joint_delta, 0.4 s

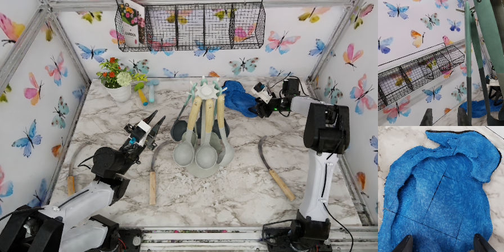R joints -7 138 97 -14 -39 -47, 564 -259 22, 51 59 -62, 79 -61 6, 62. L joints -23 65 17 69 16 17, 294 131 305, 72 -61 33, -49 -78 -38, 22. Camera -106 31 835, 56 1 -83, 0 -100 -2

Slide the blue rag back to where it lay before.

R483518519479495495500 L500500500500500500501
